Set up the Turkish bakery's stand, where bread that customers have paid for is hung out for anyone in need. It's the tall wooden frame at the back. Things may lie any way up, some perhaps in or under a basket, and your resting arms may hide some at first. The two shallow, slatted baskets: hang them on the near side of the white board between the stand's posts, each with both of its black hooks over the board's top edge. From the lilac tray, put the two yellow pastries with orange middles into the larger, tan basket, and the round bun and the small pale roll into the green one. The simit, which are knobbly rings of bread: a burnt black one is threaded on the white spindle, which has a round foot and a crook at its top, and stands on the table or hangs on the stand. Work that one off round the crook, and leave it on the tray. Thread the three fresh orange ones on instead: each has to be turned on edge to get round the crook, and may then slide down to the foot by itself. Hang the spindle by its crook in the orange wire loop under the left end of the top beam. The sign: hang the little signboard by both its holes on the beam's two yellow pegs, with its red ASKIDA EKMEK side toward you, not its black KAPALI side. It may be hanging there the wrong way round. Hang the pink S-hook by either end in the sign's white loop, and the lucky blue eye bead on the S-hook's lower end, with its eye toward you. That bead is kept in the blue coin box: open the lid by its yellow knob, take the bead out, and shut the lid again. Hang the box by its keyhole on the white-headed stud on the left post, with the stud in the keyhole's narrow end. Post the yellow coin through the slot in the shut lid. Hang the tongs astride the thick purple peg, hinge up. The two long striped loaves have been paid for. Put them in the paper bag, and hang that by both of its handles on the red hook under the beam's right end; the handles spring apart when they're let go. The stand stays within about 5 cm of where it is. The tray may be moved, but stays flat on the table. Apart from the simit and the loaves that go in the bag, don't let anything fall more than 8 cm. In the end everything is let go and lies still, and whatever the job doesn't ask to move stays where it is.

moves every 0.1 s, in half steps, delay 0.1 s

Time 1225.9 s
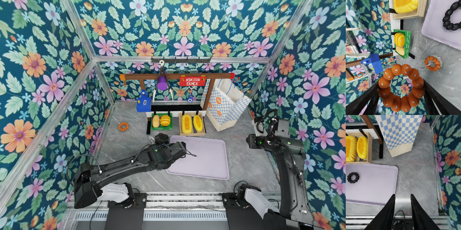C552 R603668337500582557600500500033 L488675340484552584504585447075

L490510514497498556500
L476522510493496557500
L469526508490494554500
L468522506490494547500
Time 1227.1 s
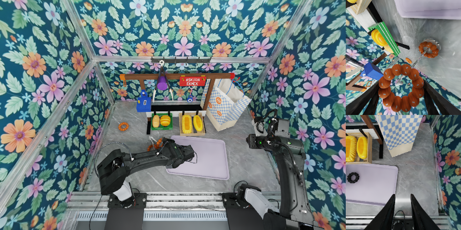C552 R603668337500582557600500500033 L486689341460553574468568434075

L482496510501496523500
L484490509503496518500
L487484511506496513500
L488482510506498511500
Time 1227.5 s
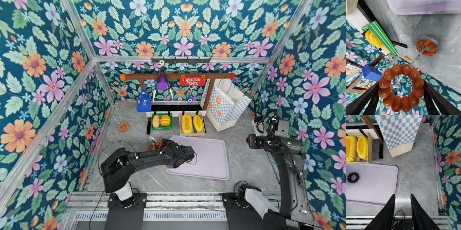C552 R603668337500582557600500500033 L485691340456553573465564432075

L490482509506498511500
L490482509506498511500
L492484509506498511500
L494488506505498509500
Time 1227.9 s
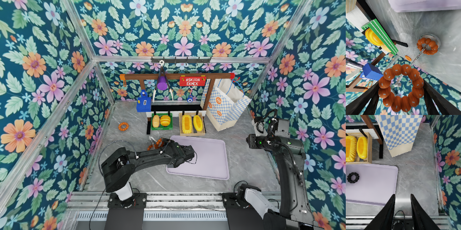C552 R603668337500582557600500500033 L485690341455552573464564432075

L495494504504500505500
L496496501
hold
hold
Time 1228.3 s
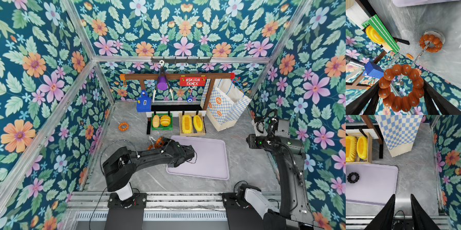C552 R603668337500582557600500500033 L484689342453549573462564433075

hold
hold
L490498503501500497500
L483496507
L480494510
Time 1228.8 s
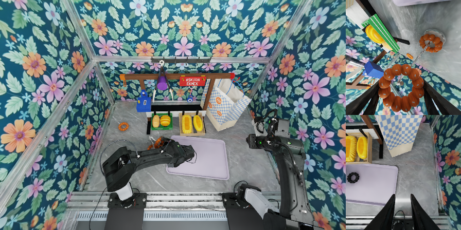C552 R603668337500582557600500500033 L483689342452549573463564433075

L483492512
L487494511
L489496512
L491496511499504496500
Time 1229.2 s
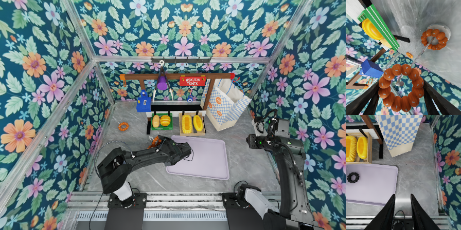C552 R603668337500582557600500500033 L480688344452549573464565433075

L491496511
L492496509496504493500
L494498508493504492500
L497502505491504490500
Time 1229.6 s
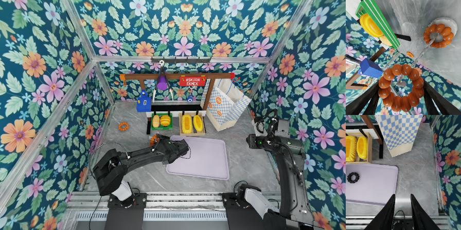C552 R603668337500582557600500500033 L477687345452549573464565433075

L501506502488504487500
L503510501485504486500
L503510501484504484500
L504510501486506481500
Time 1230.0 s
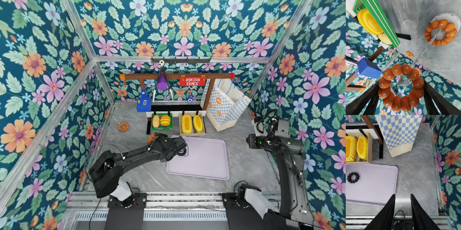C552 R603668337500582557600500500033 L475686347453552571466564431075

L507508502486506481500
L507508502485506480500
L507510502486506481500
L509508503485508480500
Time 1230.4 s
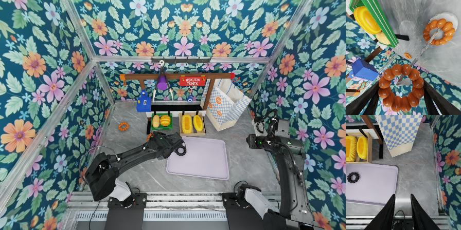C552 R603668337500582557600500500033 L473686347455558568470562428075

L513508502487508479500
L514508504486508477500
L518508503486508477500
L518508503486508477500
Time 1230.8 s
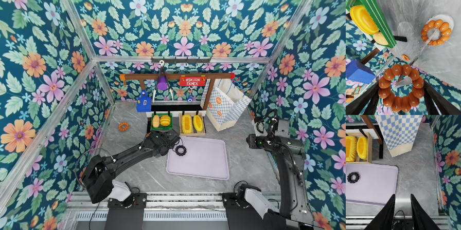C552 R603668337500582557600500500033 L471686348458563565473560425075

L520506504488508476500
L523504505488508474500
L523502505490508474500
L525500507492508473500
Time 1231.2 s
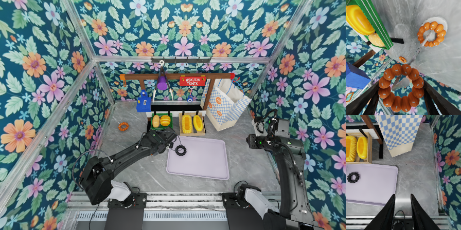C552 R603668337500582557600500500033 L469687348461569561477556421075

L525496507492508473500
L528494508493508473500
L528494510493508473500
L528492510493510473500
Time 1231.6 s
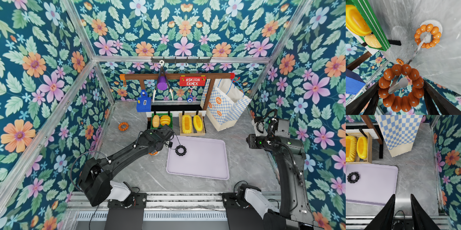C552 R603668337500582557600500500033 L468689348465574557480554418075

L528490510493510473500
L531490511493510471500
L531490511495510470500
L530492509495510470500
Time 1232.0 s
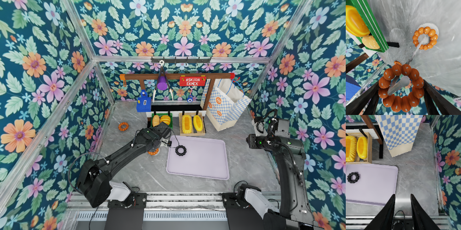C552 R603668337500582557600500500033 L468689348470579553484551415075

L532492509495510472500
L532492509493510473500
L533492511493510473500
L533492511493510473500
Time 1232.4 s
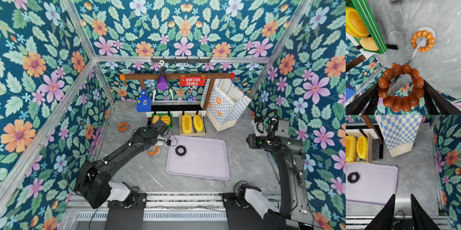C552 R603668337500582557600500500033 L468689348475583550488548413075

L532494509493510473500
L532494509494510475500
L530494507494510475500
L530494507494510475500
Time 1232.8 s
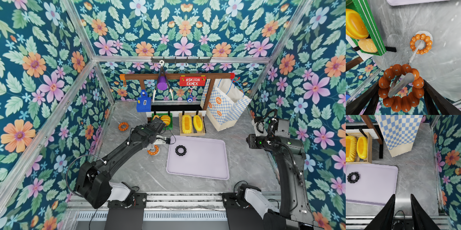C552 R603668337500582557600500500033 L468690349480587546491545411075

L530494507493510473500
L530494507493510473500
L530494507494510475500
L532494507494510475500
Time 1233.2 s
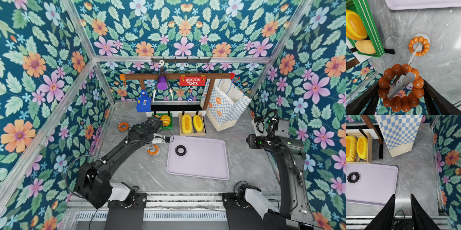C552 R603668337500582557600500500033 L467690349486589542495542409075

L532494507494510475500
L532494507494510475500
L532494507494510475500
L532496507492512475500
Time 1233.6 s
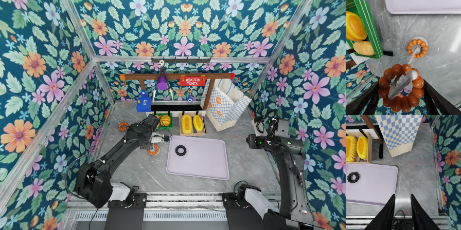C552 R603668337500582557600500500033 L467691349492592539498539408075

L532496507492512475500
L532498507492512475500
L532498507492512475500
L532498507492510473500
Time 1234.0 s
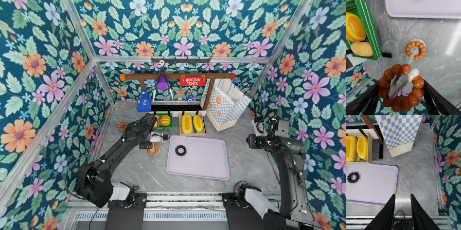C552 R603668337500582557600500500033 L467691349497593536500536407075

L532498507492510473500
L533498506492510473500
L533500506492512475500
L533500506492512475500
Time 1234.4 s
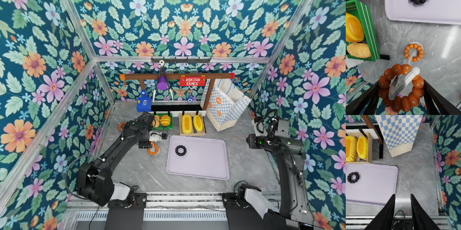C552 R603668337500582557600500500033 L467692349503595532503532405075

L532498509492512473500
L532496509493510473500
L532496509493510473500
L533498506493512473500
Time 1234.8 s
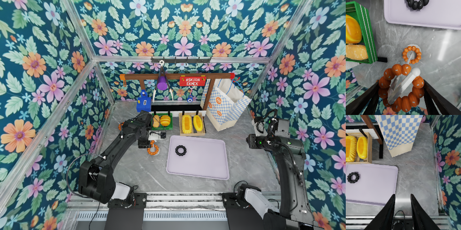C552 R603668337500582557600500500033 L467693349509596527506527404075

L532498507493512473500
L532498507493512473500
L532498507493510473500
L533498506492510473500
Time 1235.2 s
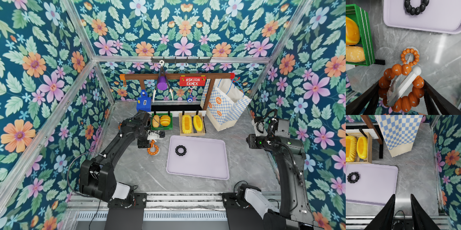C552 R603668337500582557600500500033 L467694349516596523507522403075

L532498507492510473500
L532498507493510473500
L532498507493510473500
L532498507493510471500
